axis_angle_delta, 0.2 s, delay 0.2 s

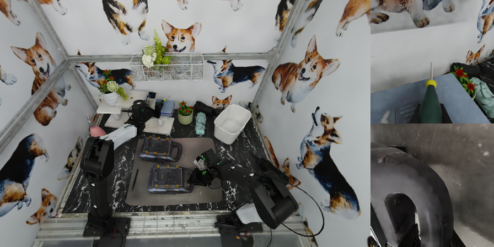R 185 -91 39, -3 66 -75, 0 -75 -66, 32. L 586 78 222, 85 -50 -19, -50 -86 1, 19. Camera -127 -58 880, 65 -1 -76, -2 -100 -1

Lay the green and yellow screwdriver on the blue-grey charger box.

right position: 0.0 0.0 0.0; rotation: -0.44 -0.55 0.71 0.1; gripper: 0.0
left position: 0.3 0.1 -2.1; rotation: 0.37 0.93 0.01 2.7; gripper: 0.0
